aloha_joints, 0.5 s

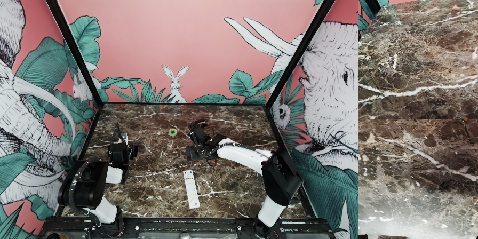R joints 42 102 71 -37 7 34, 312 -46 87, 35 16 -92, 15 -98 -12, 84. L joints -2 91 20 46 -18 7, 371 337 73, 87 26 -42, 17 -96 -23, 93. Camera -128 47 889, 64 0 -77, 1 -100 1
[-0.036, 1.581, 0.341, 0.798, -0.311, 0.124, 1.00, 0.737, 1.776, 1.239, -0.648, 0.126, 0.589, 0.91]

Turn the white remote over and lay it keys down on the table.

[-0.036, 1.581, 0.341, 0.797, -0.311, 0.124, 1.00, 0.920, 1.845, 1.497, -1.100, 0.049, 0.785, 0.90]
